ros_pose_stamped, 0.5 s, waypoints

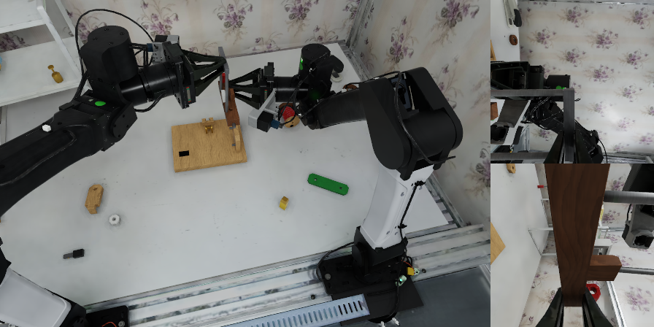R 401 -93 207, 27 96 -2, 4 1 100, 19. L 348 -59 323, 27 -96 -7, 5 -5 100, 10. Camera -115 -8 712, 52 -12 -84, -21 -98 0
right_pose: {position: {x: 0.4007, y: -0.0933, z: 0.2066}, orientation: {x: 0.109, y: 0.707, z: 0.694, w: 0.081}}
right_gripper: {position: 0.0188}
left_pose: {position: {x: 0.3480, y: -0.0590, z: 0.3227}, orientation: {x: 0.722, y: 0.114, z: 0.081, w: 0.678}}
left_gripper: {position: 0.0097}

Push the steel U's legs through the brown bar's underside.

right_pose: {position: {x: 0.4015, y: -0.0915, z: 0.2139}, orientation: {x: 0.093, y: 0.702, z: 0.700, w: 0.091}}
right_gripper: {position: 0.0000}
left_pose: {position: {x: 0.3457, y: -0.0608, z: 0.3368}, orientation: {x: 0.699, y: 0.093, z: 0.099, w: 0.702}}
left_gripper: {position: 0.0000}
